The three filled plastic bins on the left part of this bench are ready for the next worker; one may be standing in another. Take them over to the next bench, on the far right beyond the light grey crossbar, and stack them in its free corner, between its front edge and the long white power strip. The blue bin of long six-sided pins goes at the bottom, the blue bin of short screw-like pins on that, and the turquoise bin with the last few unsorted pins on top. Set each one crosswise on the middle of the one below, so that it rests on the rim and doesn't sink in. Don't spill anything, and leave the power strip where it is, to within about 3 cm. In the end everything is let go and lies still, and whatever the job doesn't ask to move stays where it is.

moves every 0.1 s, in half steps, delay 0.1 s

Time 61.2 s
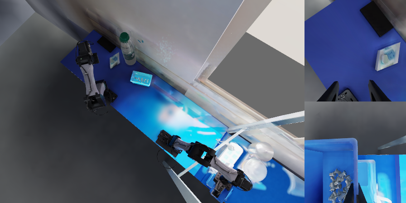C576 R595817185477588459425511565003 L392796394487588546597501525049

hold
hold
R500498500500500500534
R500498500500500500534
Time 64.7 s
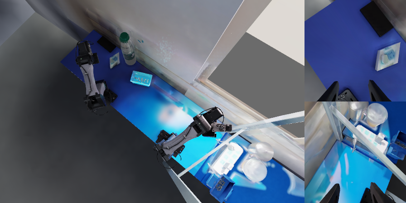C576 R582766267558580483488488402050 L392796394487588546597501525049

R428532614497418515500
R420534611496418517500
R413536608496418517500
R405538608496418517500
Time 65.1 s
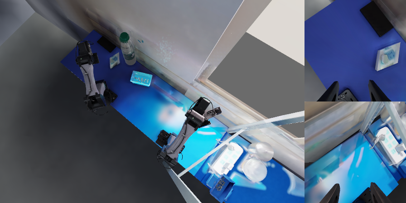C576 R572770285556583503530483406050 L392796394487588546597501525049

R402540607494418515500
R398542608494418515500
R396542610497418515500
R391540609499416514500
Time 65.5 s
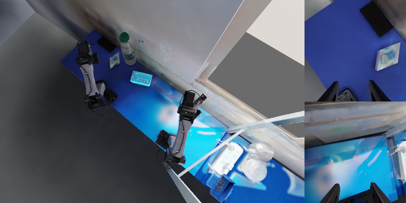C576 R558776299546587518566480428050 L392796394487588546597501525049

R385538609502416514500
R375538606502414514500
R371538605503412516500
R366538601504412515500
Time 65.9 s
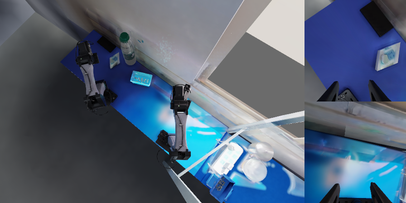C576 R543782314533590530590480461050 L392796394487588546597501525049

R364538600506410516500
R359538596506408516500
R356538596506408516500
R352540591507406515500
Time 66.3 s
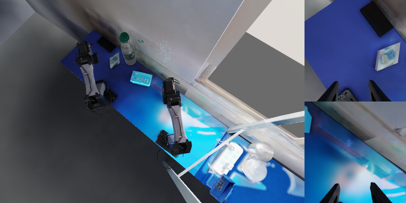C576 R526788327516592537598483500050 L392796394487588546597501525049

R351538590508404516500
R352536584511404517500
R352532584513404518500
R352528581514402520500
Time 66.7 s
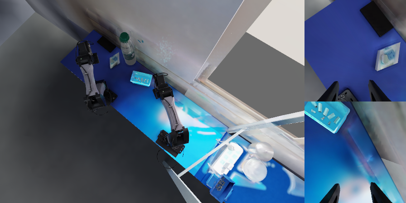C576 R509798338499594535590486541050 L392796394487588546597501525049

R352522579516402523500
R363522570518404524500
R370522559518406524500
R386520548516414523500
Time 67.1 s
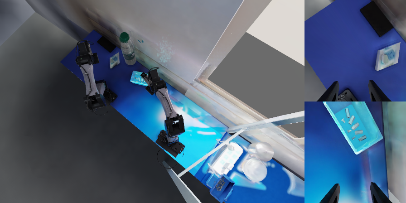C576 R493808348482594530567490573050 L392796394487588546597501525049

R395516540516422523500
R411510530515432521500
R420504522514442523500
R432496515512454521500
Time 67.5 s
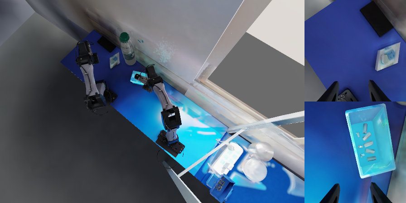C576 R485815353471593524542490590050 L392796394487588546597501525049

R441492510511462519500
R447484508511472519500
R451482507508478519500
R453482506508482519500
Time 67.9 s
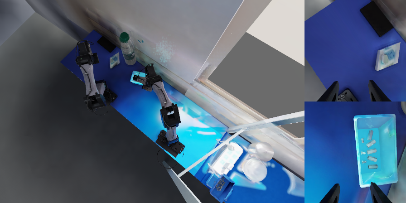C576 R483817354467592521532489594050 L392796394487588546597501525049

R455482506507484518500
R455482506507486518500
R457484505507486518500
R457484505505486519500
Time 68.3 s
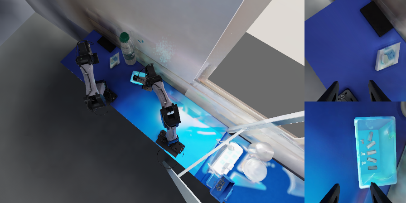C576 R482816354466592522530489595050 L392796394487588546597501525049

R457484505504486517500
R457484502504486517500
R459484503504486517500
R457484502504486517500
R457484502504486517500
R460484502504488517500
R460484502504488517500
R459484503504488517500
R459484503504488517500
R459484500504488517500
R459484503504488517500
R459484503504488517500
R459484503504488517500
R459484503504488517500
R459484503504488517500
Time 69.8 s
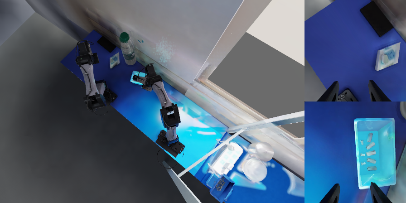C576 R482816354466591522530489595050 L392796394487588546597501525049

R463486502504488515500
R472488500505490512500
R482492500502494509500
R489496499499496506500
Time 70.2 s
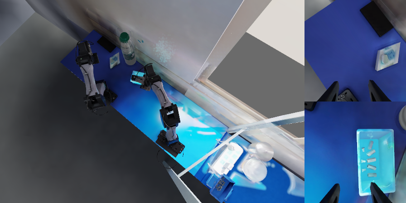C576 R478815355461589522527488596050 L392796394487588546597501525049

R490496498
R492496499
R493498498
R493498495
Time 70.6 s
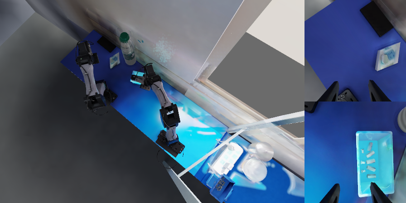C576 R478814355460589522527488596050 L392796394487588546597501525049

R493500495
R495500494
R492506499
R488510505
R480526517
R471538527500496503500
R466550528501496504500
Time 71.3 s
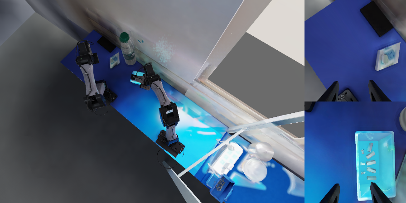C576 R477817357460589521526489596050 L392796394487588546597501525049

R465556524503496503500
R470550520
R472548516
R478542511
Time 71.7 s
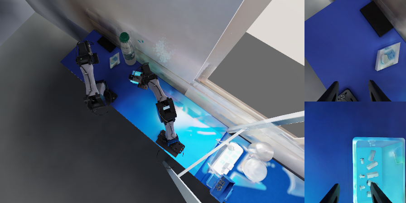C576 R472826360459589520524489596050 L392796394487588546597501525049

R482540507
R488534502
R495530497
R499524493496504501460
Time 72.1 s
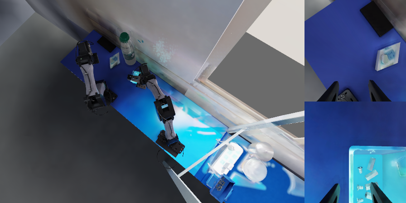C576 R469830363458588522523486596050 L392796394487588546597501525049

R501520492496504501460
R503520487493504501469
R503520487493504501490
R503520487493504501500
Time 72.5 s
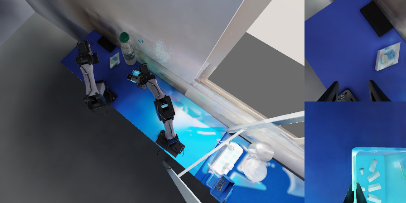C576 R469830363458588523523486596003 L392796394487588546597501525049

R503520487493504501500
R503520487493504501500
R503512487493504501498
R504504486493504501498
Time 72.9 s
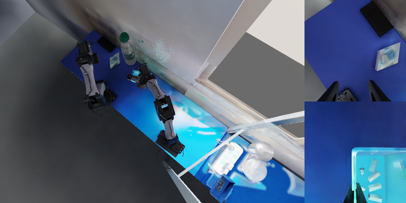C576 R469830364458588523523486596003 L392796394487588546597501525049

R504480486493502501498
R504456486493502501498
R507424484493508501498
R510392487496512501498
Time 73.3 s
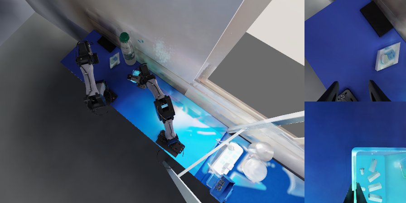C576 R469830363458588521524488596003 L392796394487588546597501525049

R523378486501528502498
R537370482507542502498
R542380481508542501498
R540402482510536500498
